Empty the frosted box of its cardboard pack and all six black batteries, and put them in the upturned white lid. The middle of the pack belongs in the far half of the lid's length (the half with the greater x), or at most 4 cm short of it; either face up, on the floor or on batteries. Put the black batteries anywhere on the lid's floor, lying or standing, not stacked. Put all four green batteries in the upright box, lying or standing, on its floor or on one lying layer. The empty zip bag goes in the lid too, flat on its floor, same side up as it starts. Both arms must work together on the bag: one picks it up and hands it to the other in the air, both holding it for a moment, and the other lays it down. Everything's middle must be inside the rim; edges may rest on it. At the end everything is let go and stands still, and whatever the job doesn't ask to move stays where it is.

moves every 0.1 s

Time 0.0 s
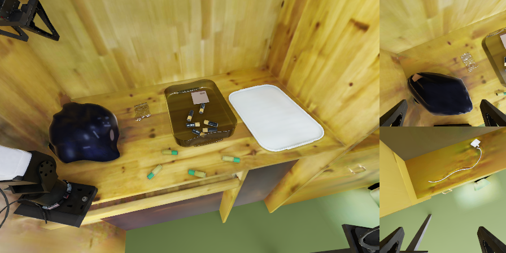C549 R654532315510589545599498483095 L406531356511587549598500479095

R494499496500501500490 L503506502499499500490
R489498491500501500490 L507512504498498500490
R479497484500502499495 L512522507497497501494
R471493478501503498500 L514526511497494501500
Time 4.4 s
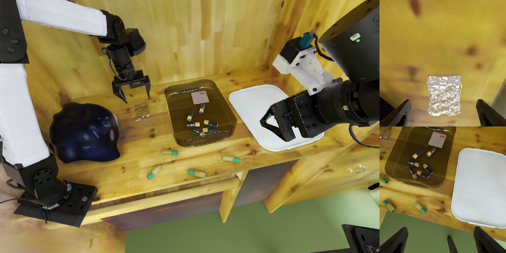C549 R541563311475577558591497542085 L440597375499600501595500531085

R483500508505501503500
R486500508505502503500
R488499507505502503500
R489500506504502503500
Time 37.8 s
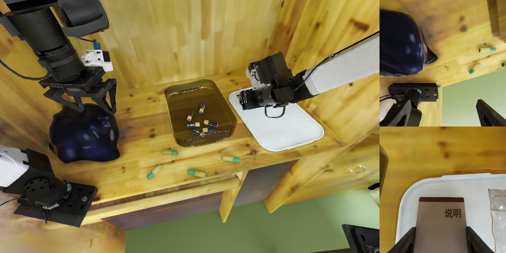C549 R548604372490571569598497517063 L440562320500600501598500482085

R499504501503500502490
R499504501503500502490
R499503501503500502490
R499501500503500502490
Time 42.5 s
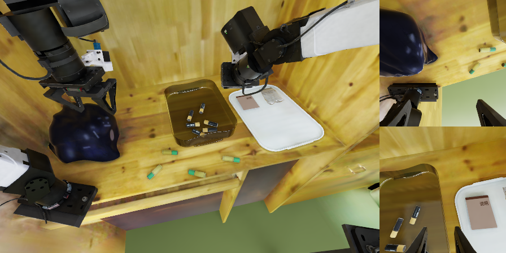C549 R526577364489574567599509506036 L440562320500600501598500482085

R473525481487516501500
R472524482488516501500
R472524483489516501500
R474530487490515501500
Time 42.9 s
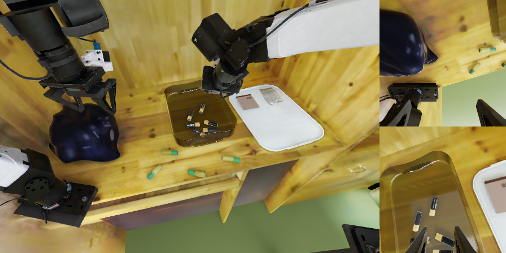C549 R512580358491580560598516493036 L440562320500600501598500482085

R477534491491514500500
R488533494493512498500
R494533500494510498500
R499531503496509497500
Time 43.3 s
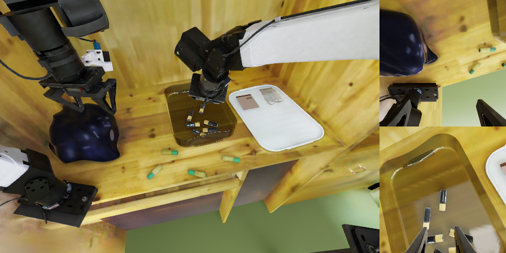C549 R505586357493583555597519483036 L440562320500600501598500482085

R497529507497507498500
R498527506497506497500
R500526505497505497500
R502524505497504496500
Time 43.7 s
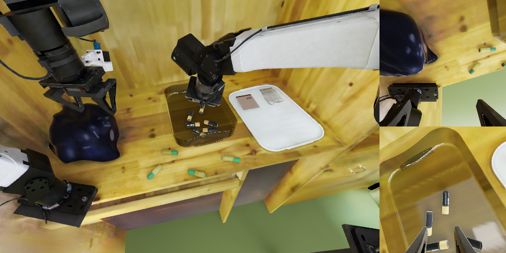C549 R503589358494584555595521478036 L440562320500600501598500482085

R503524505498504496500
R502525505498503496500
R503524504498503496500
R502523505498502497500
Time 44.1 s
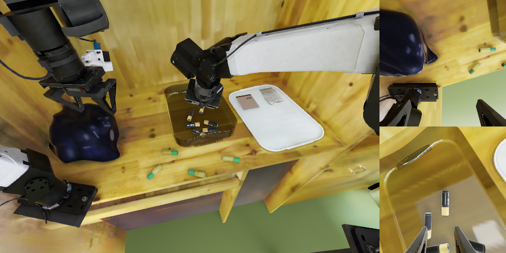C549 R503592359495584554595520477036 L440562320500600501598500482085

R502521506498502497500
R501519506499502497500
R501518506499502498500
R503518504498502497500
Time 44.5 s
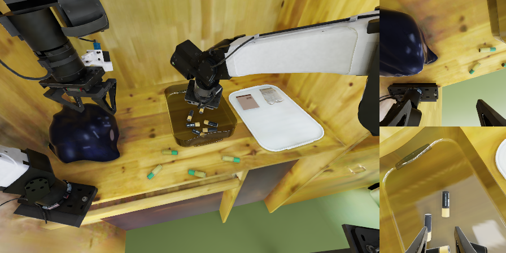C549 R503593359495584554595520477036 L440562320500600501598500482085

R503517504499502497500
R502517504499502497500
R502517503499502497500
R503515503499502497500
R504509502
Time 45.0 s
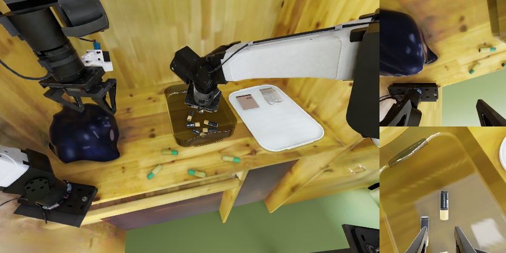C549 R503597360497585552595518476036 L440562320500600501598500482085

R503501502
R502497501
R502497500
R502499499
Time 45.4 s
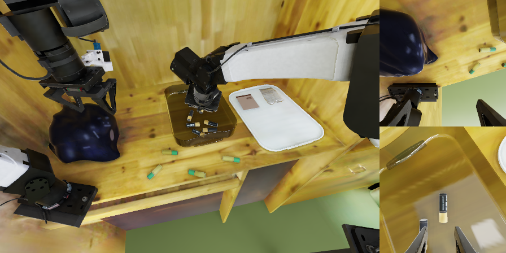C549 R503597361498585553595518475036 L440562320500600501598500482085

R501499499
hold
hold
hold
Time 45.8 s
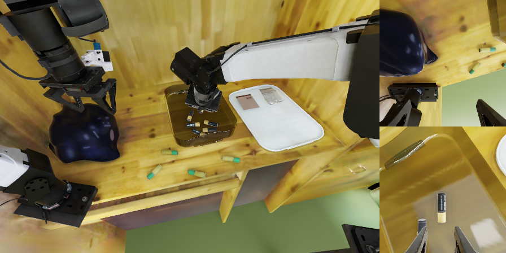C549 R503597360499585553595517475036 L440562320500600501598500482085

hold
R500502502
R501506504500502501500
R501510507
R501514510
R500517511
R499517511
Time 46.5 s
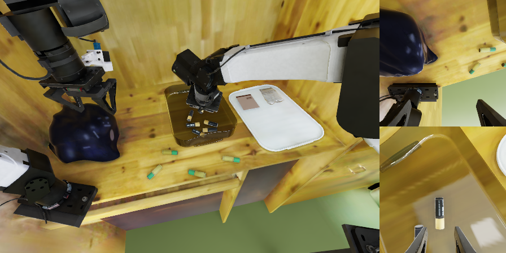C549 R504600362500585552595517473036 L440562320500600501598500482085

R498513509
R496510508
R496509508
R496509508
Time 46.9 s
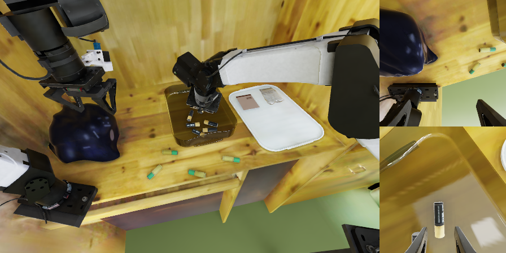C549 R504602364500585553594517472036 L440562320500600501598500482085

R497510507
R497511507
R497510506
R496509505
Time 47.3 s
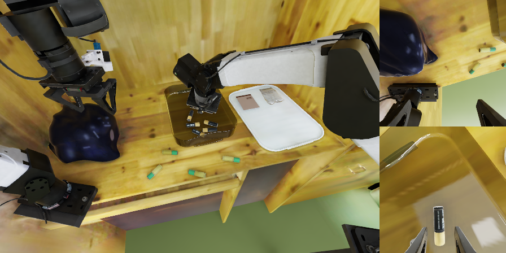C549 R504604365501585553594517471036 L440562320500600501598500482085

R497507504
R496506503
R497505503
R497506503
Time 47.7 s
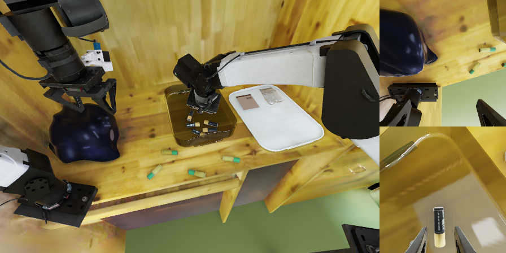C549 R504604366500585553594518471036 L440562320500600501598500482085

R497506502
R497505502
R498504501
R498502500
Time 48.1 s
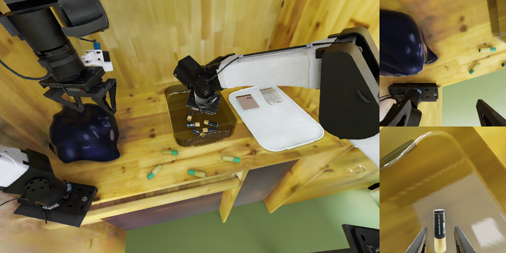C549 R504605366500585553594518472036 L440562320500600501598500482085

hold
hold
hold
R500501499
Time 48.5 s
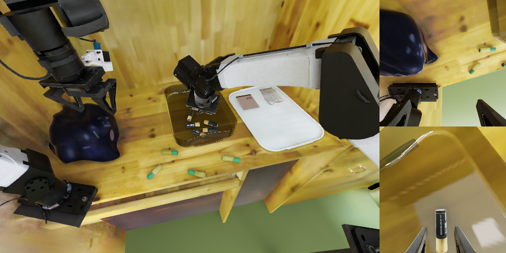C549 R503605366499585553594518473036 L440562320500600501598500482085

R500503499
R500502499500500500491
R501502499500500499491
R501503499499500499495
R501503499
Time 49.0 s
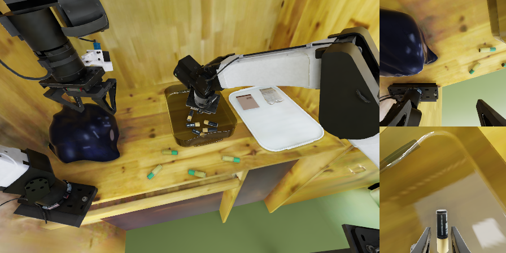C549 R503605367499585553594519473027 L440562320500600501598500482085

R501503498
R501502498
R501501498500500499479
R502501499500500499479
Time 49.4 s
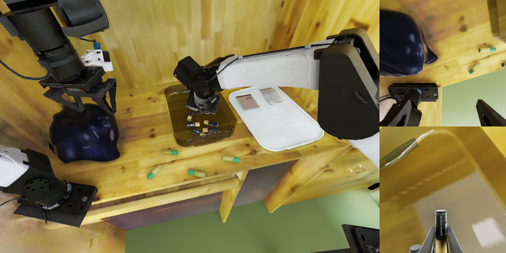C549 R503606367499585553594518473016 L440562320500600501598500482085

R501501499500500499490
R501501499500500500493
R501500499500500500493
R501500499500500500493
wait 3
R501501499
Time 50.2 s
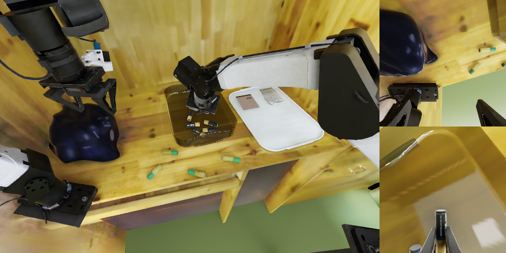C549 R503606367499585553594518473014 L440562320500600501598500482085

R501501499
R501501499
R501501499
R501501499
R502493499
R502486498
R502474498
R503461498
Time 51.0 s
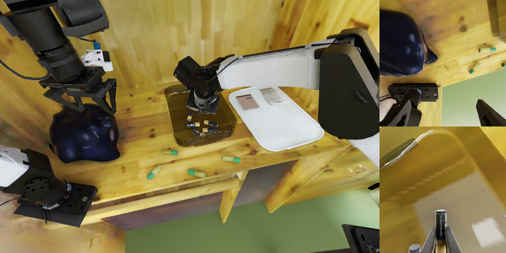C549 R503606367499585553595518473014 L440562320500600501598500482085

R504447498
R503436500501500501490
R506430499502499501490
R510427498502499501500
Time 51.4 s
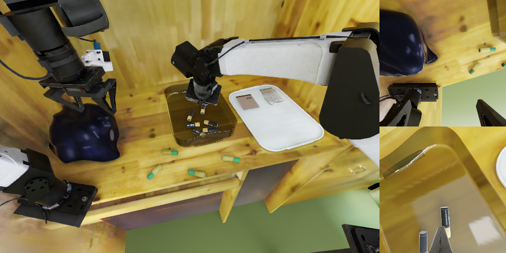C549 R504595366501586551595515473000 L440562320500600501598500482085

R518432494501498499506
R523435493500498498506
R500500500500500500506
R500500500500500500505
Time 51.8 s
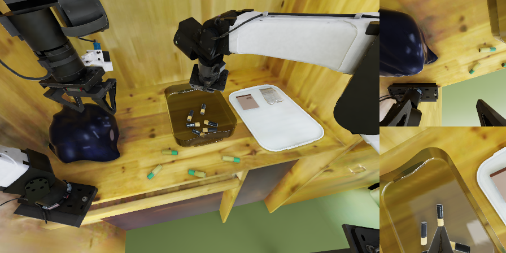C549 R508585365502586551596513474002 L440562320500600501598500482085

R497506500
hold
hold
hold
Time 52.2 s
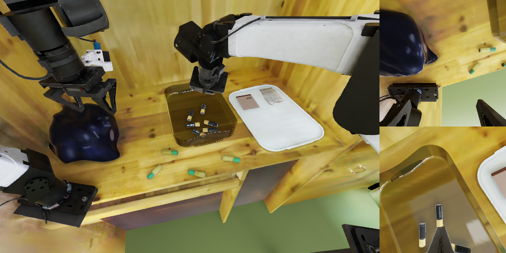C549 R508586365503586550596512474002 L440562320500600501598500482085

R497503498501500500533
R495507495502501500533
R492513490505501498517
R489512488508501497500
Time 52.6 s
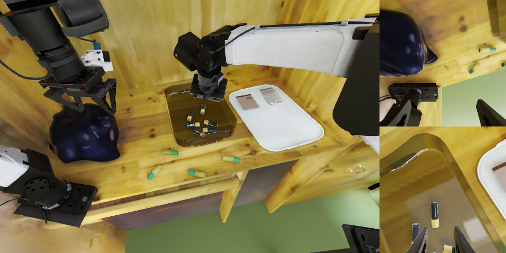C549 R509593362506587549596507474035 L440562320500600501598500482085

R488501492509501499500
R487491497511502502500
R490486502512503503500
R493489501512503502500
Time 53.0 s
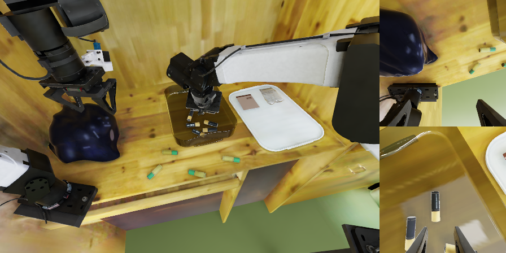C549 R506599358509585552597504476035 L440562320500600501598500482085

R495485502511503502500
R492482503510503503500
R491479504510503504500
R493482505509503504500
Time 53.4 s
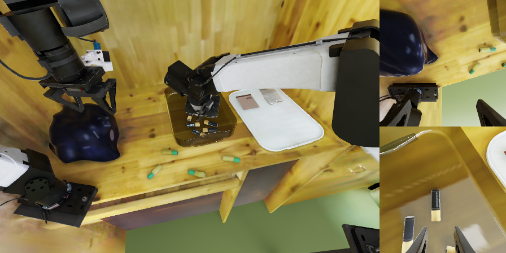C549 R505601357511582556597504476035 L440562320500600501598500482085

R495485505508502503500
R497487505507502503500
R497488505506502503500
R496486505505502503500
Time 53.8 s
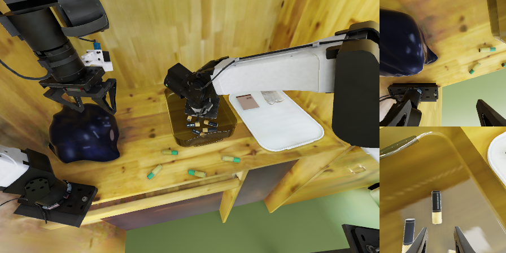C549 R505601358511580558597505475035 L440562320500600501598500482085

R496485504505502503500
R497485504505502502500
R497485504505502502500
R496486503504501503500
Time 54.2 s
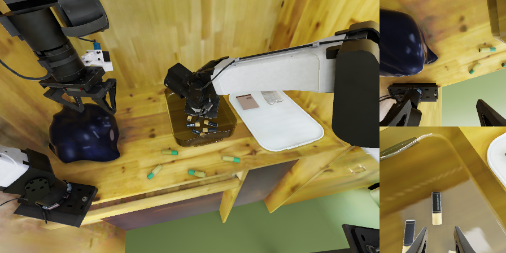C549 R505601358511580559597505475035 L440562320500600501598500482085

R496486503504501503500
R496487503504501503500
R497487502503501502500
R498489501502501502500
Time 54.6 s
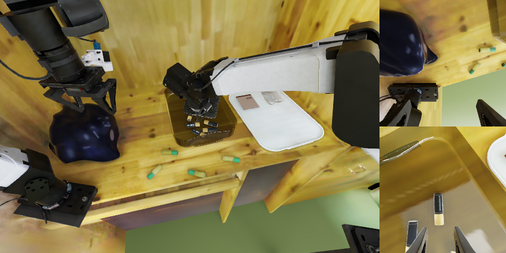C549 R504601359511579561597506475035 L440562320500600501598500482085

R499489501
R499490502
R499492501
R500495501
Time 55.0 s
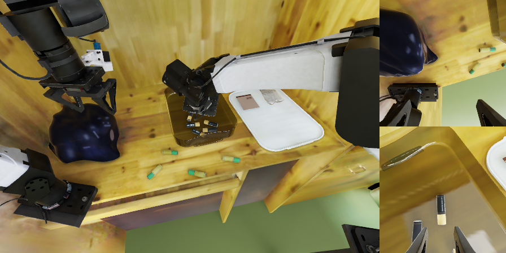C549 R503598359510578562596508474035 L440562320500600501598500482085

hold
R501502500
R501502499
R501502499
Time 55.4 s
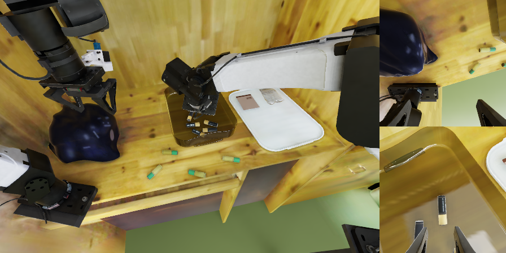C549 R503597359510578562596509474035 L440562320500600501598500482085

R501503499
R501503499
R501503500
R501503500
R500503500
R500503500
R500502500
R500502500
R500507502500498500500
R500511503500496500500
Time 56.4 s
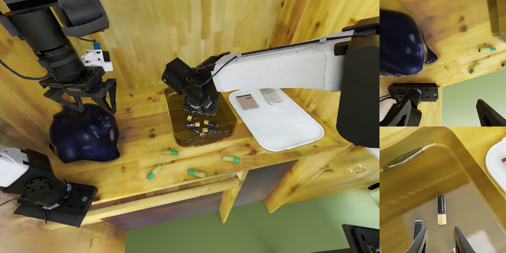C549 R503598359510578562596509474035 L440562320500600501598500482085

R500515506500497500500
R500516508500497499500
R499515511
R500518512
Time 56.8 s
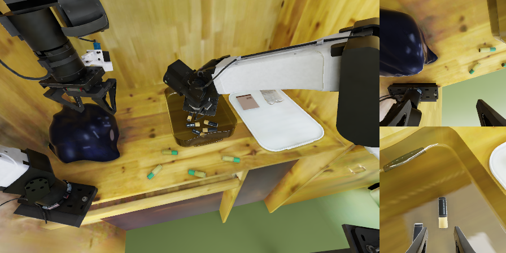C549 R503598361509577563597509476035 L440562320500600501598500482085

R500519510
R499522508498498499500
R498524507498498499500
R497523506498497499500
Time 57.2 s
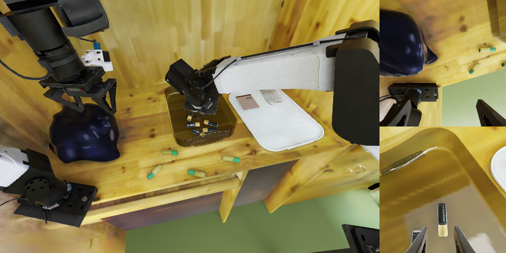C549 R504600363509577564597509476035 L440562320500600501598500482085

R498523507498498499500
R498522507498498499500
R498522506498498500500
R499521505497498499500
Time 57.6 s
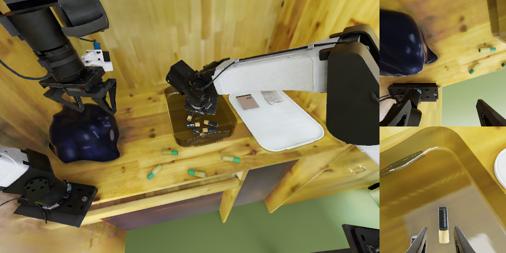C549 R504601364508577564597510476035 L440562320500600501598500482085

R499520503497498499500
R499520502497498499500
R500521500497498498500
R500520500497498498500
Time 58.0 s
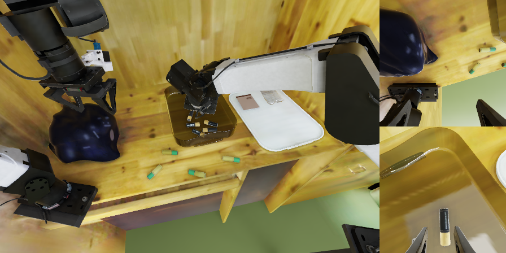C549 R503601365508577564597510476035 L440562320500600501598500482085

R500520500497498498500
R500518500498498499500
R499510501
R499503501
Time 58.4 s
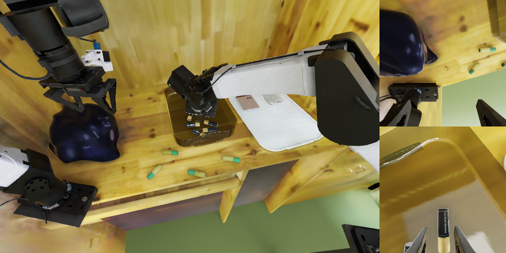C549 R503606365508578562597508477035 L440562320500600501598500482085

hold
R501502499
R502502498
R502501498
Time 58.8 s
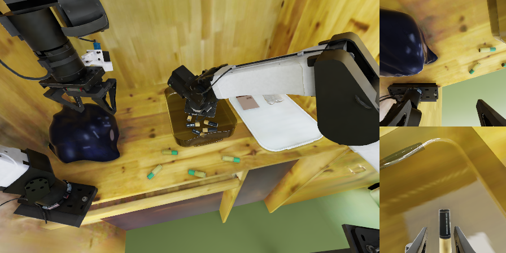C549 R503606365507578563597509478035 L440562320500600501598500482085

R502500498
hold
R500498500
R500498500
R500498500
R500498500
R500498500
R500498500
hold
R500498500
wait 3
R500498500500500500471
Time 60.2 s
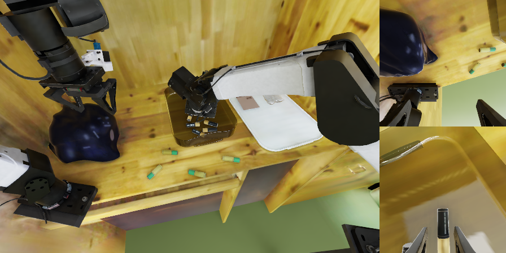C549 R503607365508578562597508478035 L440562320500600501598500482085

R500498500500500500471
R500498500500500500486
R500498500500500500493
R500498500500500500493
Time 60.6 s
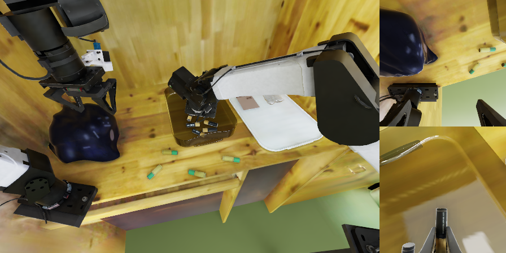C549 R504607365508578562597508478014 L440562320500600501598500482085

R500498500500500500493
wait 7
R500491500
R500484500
R502472500
R502461500
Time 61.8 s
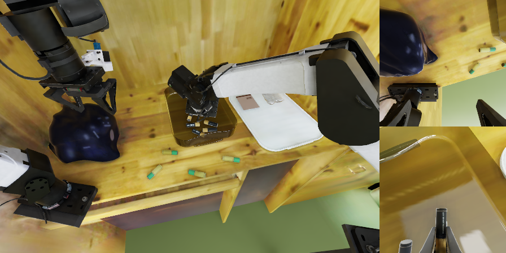C549 R505605364510579560597505478014 L440562320500600501598500482085

R507451499
R510445499502500502490
R519450497
R527461493501499499490
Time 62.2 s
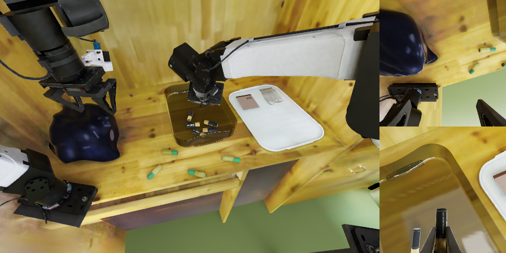C549 R508590363509578562597507477014 L440562320500600501598500482085

R536475489500498498490
R538485488499498497490
R537491489500497498490
R534492491501497500490
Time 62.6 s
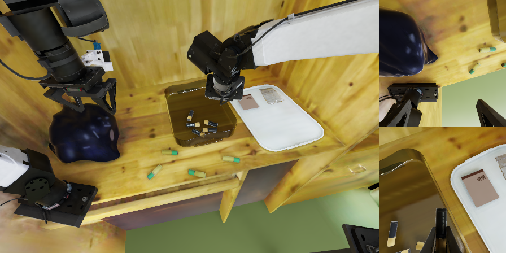C549 R521585358513579559597501477014 L440562320500600501598500482085

R533494491502497501490
R532495492503497501490
R530498494504496502490
R530502494503496501490
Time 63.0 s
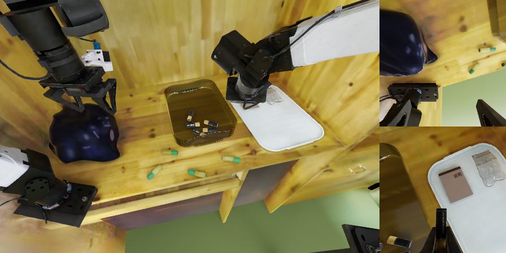C549 R537585352515580558598498479014 L440562320500600501598500482085

R529508494503496501490
R528512495504497502490
R523519496504497502490
R519523498504497502490
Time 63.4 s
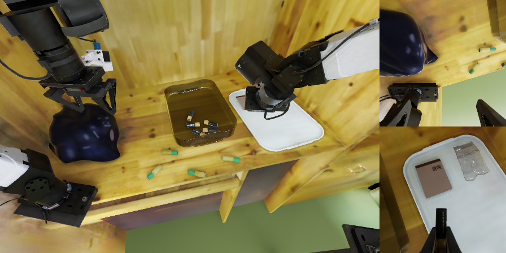C549 R548589348516580557598495480014 L440562320500600501598500482085

R507515503504497503490
R502516505505497504490
R498514507505497504490
R499517505505497504490
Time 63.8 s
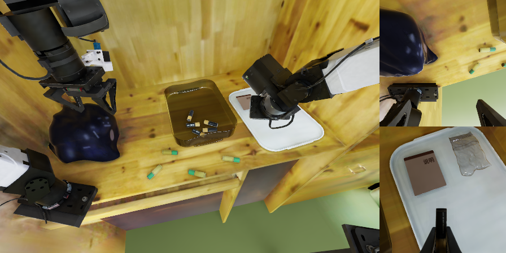C549 R552596347515580558598495481014 L440562320500600501598500482085

R498517505504498503490
R496516506503498503490
R496516506503499503490
R497518504
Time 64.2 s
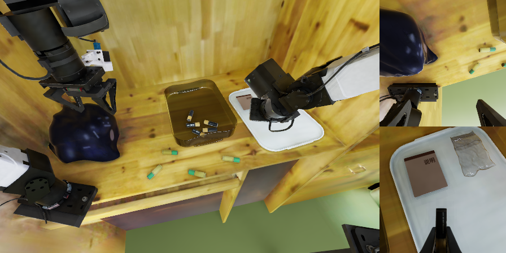C549 R552598347513578561598497482014 L440562320500600501598500482085

R499521502
R499521502
R498519502
R499518502
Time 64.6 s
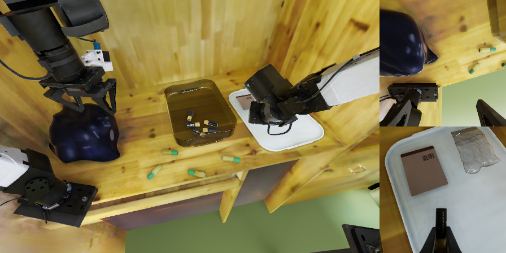C549 R552602347513578561598498482014 L440562320500600501598500482085

R499517501
R499515501
R499513501
R499512501
